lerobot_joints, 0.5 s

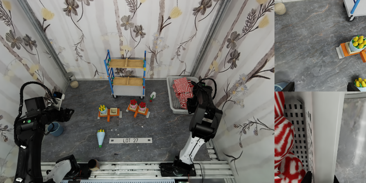R joints -22 110 91 -69 0 71, 343 -440 98, 2 0 -100, -100 6 -2, 19. L joints 21 55 63 -57 22 21, 262 337 251, 69 -14 -71, -18 -98 1, 70. Camera -123 -67 891, 63 0 -77, -1 -100 0
{"right_j1.pos": -22.3, "right_j2.pos": 110.1, "right_j3.pos": 90.5, "right_j4.pos": -69.1, "right_j5.pos": -0.2, "right_j6.pos": 71.3, "right_grip.pos": 20, "left_j1.pos": 20.6, "left_j2.pos": 55.4, "left_j3.pos": 62.8, "left_j4.pos": -56.5, "left_j5.pos": 22.2, "left_j6.pos": 20.6, "left_grip.pos": 74}

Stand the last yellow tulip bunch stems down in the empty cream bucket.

{"right_j1.pos": -21.5, "right_j2.pos": 111.6, "right_j3.pos": 92.8, "right_j4.pos": -72.4, "right_j5.pos": 0.2, "right_j6.pos": 70.9, "right_grip.pos": 65, "left_j1.pos": 20.6, "left_j2.pos": 55.4, "left_j3.pos": 62.8, "left_j4.pos": -56.5, "left_j5.pos": 22.2, "left_j6.pos": 20.6, "left_grip.pos": 74}
